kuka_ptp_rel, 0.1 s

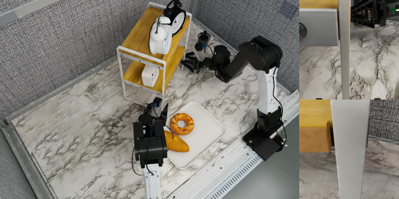R joints -7 120 43 66 -35 -6, 482 -264 85, 87 47 -17, 47 -88 0, 44. L joints -32 123 39 76 30 3, 353 -17 82, 47 -88 -11, -88 -47 1, 44. Camera -88 391 1062, 42 -33 -85, -61 -79 0

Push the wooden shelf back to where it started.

R: GRIP(44.1)
L: PTP_REL {A1 0.02, A2 -0.04, A3 -0.07, A4 0.05, A5 0.02, A6 0.01}
L: GRIP(44.1)
